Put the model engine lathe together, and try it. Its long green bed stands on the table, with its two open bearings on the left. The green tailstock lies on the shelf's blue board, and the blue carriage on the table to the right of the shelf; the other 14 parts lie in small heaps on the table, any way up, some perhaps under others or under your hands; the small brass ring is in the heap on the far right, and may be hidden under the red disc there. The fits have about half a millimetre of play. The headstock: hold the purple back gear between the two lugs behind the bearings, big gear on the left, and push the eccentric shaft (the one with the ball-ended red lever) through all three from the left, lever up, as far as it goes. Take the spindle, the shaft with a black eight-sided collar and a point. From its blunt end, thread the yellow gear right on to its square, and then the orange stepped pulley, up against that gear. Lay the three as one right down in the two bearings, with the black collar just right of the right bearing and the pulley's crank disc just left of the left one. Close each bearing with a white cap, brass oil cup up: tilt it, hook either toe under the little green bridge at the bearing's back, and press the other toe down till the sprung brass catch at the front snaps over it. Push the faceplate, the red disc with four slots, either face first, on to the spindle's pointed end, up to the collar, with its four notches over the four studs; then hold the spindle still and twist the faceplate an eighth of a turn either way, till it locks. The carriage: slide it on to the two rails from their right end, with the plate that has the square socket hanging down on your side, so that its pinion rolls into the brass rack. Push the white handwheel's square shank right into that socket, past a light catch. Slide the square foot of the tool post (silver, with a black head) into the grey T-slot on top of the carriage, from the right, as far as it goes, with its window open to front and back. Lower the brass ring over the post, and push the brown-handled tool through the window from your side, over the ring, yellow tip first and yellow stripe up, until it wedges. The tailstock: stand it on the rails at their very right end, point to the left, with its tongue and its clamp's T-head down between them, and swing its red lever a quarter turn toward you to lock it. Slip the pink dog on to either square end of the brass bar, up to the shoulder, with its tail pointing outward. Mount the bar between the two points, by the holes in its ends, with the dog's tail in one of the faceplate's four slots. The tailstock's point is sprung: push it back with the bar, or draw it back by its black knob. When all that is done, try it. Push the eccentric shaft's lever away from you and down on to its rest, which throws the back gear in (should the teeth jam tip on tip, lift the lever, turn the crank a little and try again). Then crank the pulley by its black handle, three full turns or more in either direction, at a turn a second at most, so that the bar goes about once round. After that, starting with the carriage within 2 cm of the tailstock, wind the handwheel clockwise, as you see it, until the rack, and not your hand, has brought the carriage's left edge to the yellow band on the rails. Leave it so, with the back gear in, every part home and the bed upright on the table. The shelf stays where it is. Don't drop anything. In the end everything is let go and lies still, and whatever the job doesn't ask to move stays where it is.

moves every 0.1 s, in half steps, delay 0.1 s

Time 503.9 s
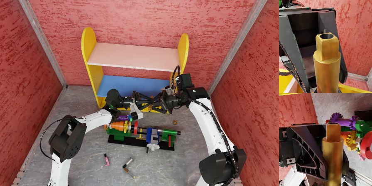C549 R516643356418554517550583476029 L522642363599485495514597480018

L483496522478486498490
L466496528465478499490
L448494533457472501490
L436490537454470501490
